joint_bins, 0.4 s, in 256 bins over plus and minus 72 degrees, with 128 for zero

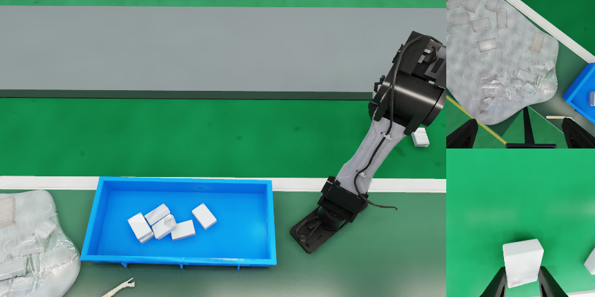R joints -70 102 64 -55 10 -32, 78 -591 25, -16 0 -99, -60 -80 10, 35. L joints 12 77 98 -85 6 10, 275 354 295, 44 0 -90, 1 -100 0, 92. Camera -88 72 800, 42 -32 -85, -60 -80 0

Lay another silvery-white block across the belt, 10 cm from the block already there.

128 128 128 128 128 128 70 128 128 128 128 128 128 255
